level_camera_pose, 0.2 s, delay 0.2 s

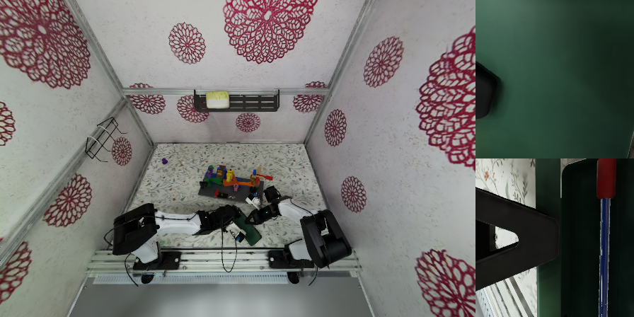R 49 824 275, -78 61 -16, 52 76 39, 11. L -8 840 302, 53 74 42, -59 67 -45, 69. Camera 887, 0 77 64, 100 0 0
R512706319422561484552576539011 L498710326553574542441567455069

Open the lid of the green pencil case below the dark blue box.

R513707319424563484554575540006 L498710326553574542441567456086
